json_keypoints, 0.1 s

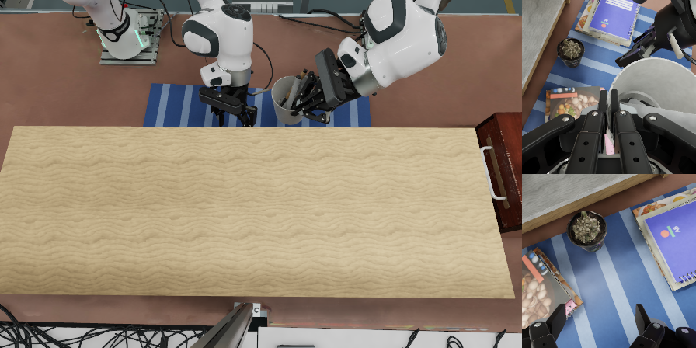R 429 -70 153, 40 -10 -91, -41 -91 -8, 77. L 460 109 316, 6 -72 -69, -97 -22 15, 7. Camera 880 27 1034, -32 -1 -95, -1 100 -1
{"right": {"points": [381.3, -58.7, 262.8, 449.3, -26.1, 157.5, 409.5, -114.6, 149.4]}, "left": {"points": [453.4, 195.3, 399.7, 447.5, 106.2, 318.4, 473.1, 112.0, 314.5]}}

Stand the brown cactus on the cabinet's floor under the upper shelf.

{"right": {"points": [386.3, -59.4, 205.0, 475.8, -30.6, 114.8, 445.9, -127.1, 111.0]}, "left": {"points": [490.2, 167.7, 452.3, 504.2, 78.9, 372.1, 522.3, 87.2, 368.7]}}
